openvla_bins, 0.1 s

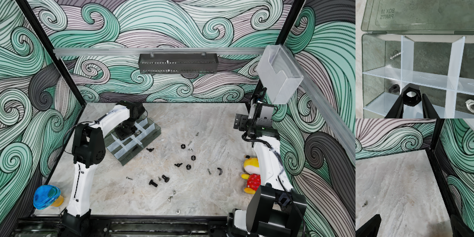R 325 12 799, 16 -17 97, 98 15 -14, 92. L -300 105 955, -42 58 70, 60 -40 69, 24. Camera 866, -1 -64 -76

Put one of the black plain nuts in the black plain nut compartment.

128 128 128 128 128 128 255 128 129 129 126 127 128 0
